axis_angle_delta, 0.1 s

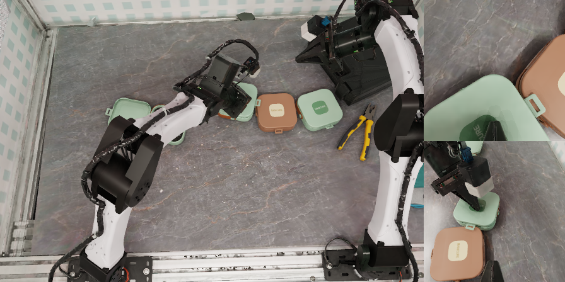R 477 -176 163, 5 82 -57, 100 -6 1, 0. L 442 -33 47, 43 -48 -77, -74 -67 0, 0. Camera -20 47 880, 37 1 -93, -3 -100 -2

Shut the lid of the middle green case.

right position: 0.0 0.0 0.0; rotation: -0.91 -0.42 0.08 0.1
left position: -0.4 1.3 -1.3; rotation: 0.77 0.63 -0.07 2.5
